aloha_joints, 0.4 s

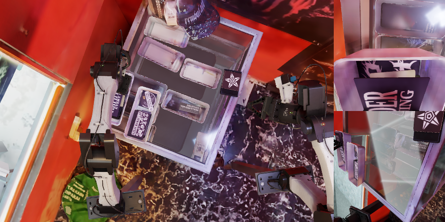R joints 1 70 64 -60 -37 27, 261 -205 212, 30 60 -74, -20 -72 -67, 87. L joints -9 128 105 -68 0 15, 422 241 50, -1 0 -100, -41 -91 1, 37. Camera 188 96 1333, 9 -1 -100, -14 -99 0
[-0.159, 2.231, 1.834, -1.186, 0.002, 0.260, 0.40, 0.016, 1.221, 1.112, -1.056, -0.640, 0.477, 0.94]

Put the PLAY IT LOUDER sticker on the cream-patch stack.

[-0.156, 2.249, 1.813, -1.159, 0.008, 0.267, 0.37, 0.016, 1.221, 1.112, -1.056, -0.640, 0.477, 0.95]
